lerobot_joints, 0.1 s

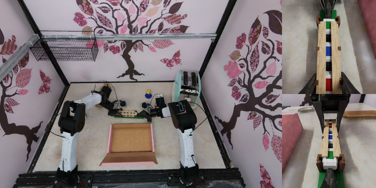R joints 14 129 66 12 -66 -47, 400 -57 22, 6 95 -32, 100 -7 -2, 0. L joints -16 131 97 -47 41 76, 413 69 29, -6 -66 -75, -100 9 0, 39. Camera -143 -54 879, 65 -2 -76, -3 -100 0
{"right_j1.pos": 13.6, "right_j2.pos": 129.0, "right_j3.pos": 65.9, "right_j4.pos": 12.1, "right_j5.pos": -65.8, "right_j6.pos": -46.7, "right_grip.pos": 0, "left_j1.pos": -15.5, "left_j2.pos": 131.0, "left_j3.pos": 97.4, "left_j4.pos": -47.2, "left_j5.pos": 40.7, "left_j6.pos": 76.0, "left_grip.pos": 42}

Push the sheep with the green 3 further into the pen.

{"right_j1.pos": 17.8, "right_j2.pos": 129.3, "right_j3.pos": 67.2, "right_j4.pos": 17.5, "right_j5.pos": -66.1, "right_j6.pos": -43.3, "right_grip.pos": 0, "left_j1.pos": -17.9, "left_j2.pos": 131.1, "left_j3.pos": 98.0, "left_j4.pos": -45.3, "left_j5.pos": 46.2, "left_j6.pos": 75.3, "left_grip.pos": 21}
